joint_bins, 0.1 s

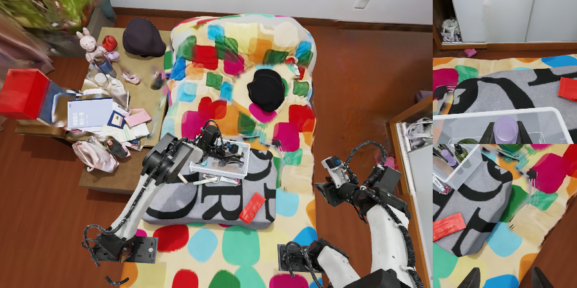R joints -30 65 38 -43 -30 -54, 239 -350 265, 49 29 -82, 50 -86 -1, 45. L joints -31 156 88 28 63 39, 370 -87 93, -16 -94 -30, -98 17 -2, 18. Camera 26 17 1016, 41 1 -91, 5 -100 1

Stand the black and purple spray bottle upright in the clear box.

128 128 128 128 128 128 124 128 129 129 127 128 128 13
